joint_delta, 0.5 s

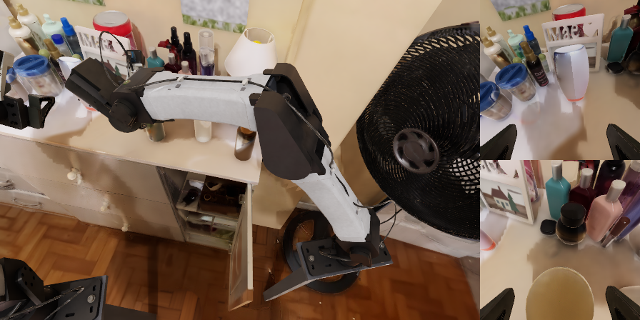R joints 59 135 118 -39 46 48, 399 109 130, 82 -5 -58, -7 -100 -1, 91. L joints 18 83 41 14 31 26, 410 355 162, 88 -25 -40, -34 -92 -18, 91. Camera -82 5 557, 55 -18 -82, -18 -98 9

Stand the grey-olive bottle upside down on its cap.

R499504501500499500501 L506481495501521517501
